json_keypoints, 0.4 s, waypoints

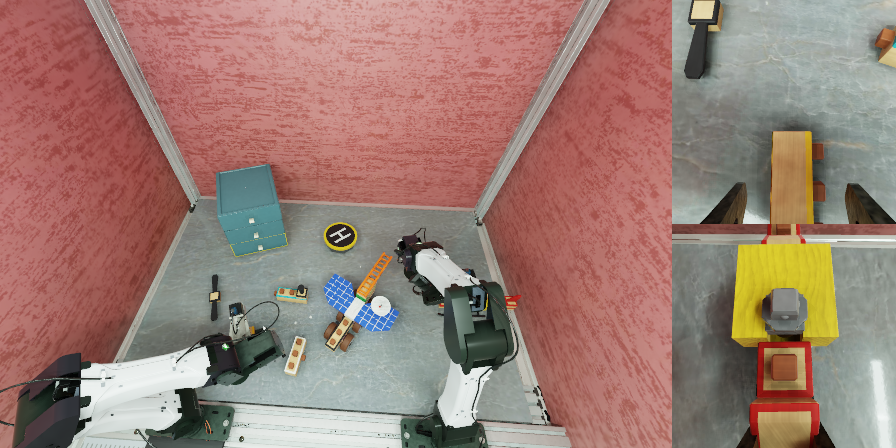R 339 -349 82, 3 -63 -77, -100 -3 -1, 30. L 187 201 71, 60 20 -77, 31 -95 0, 61. Camera -78 -48 896, 63 3 -77, 6 -100 1
{"right": {"points": [335.3, -273.1, 174.3, 363.9, -348.3, 81.8, 313.6, -349.9, 81.3]}, "left": {"points": [114.8, 177.9, 163.5, 199.7, 162.9, 70.9, 175.0, 239.7, 71.0]}}

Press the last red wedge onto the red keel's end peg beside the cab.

{"right": {"points": [335.7, -273.0, 170.7, 348.2, -349.0, 78.1, 328.3, -349.6, 78.0]}, "left": {"points": [114.7, 177.8, 163.5, 199.9, 162.5, 71.0, 175.0, 240.0, 71.1]}}
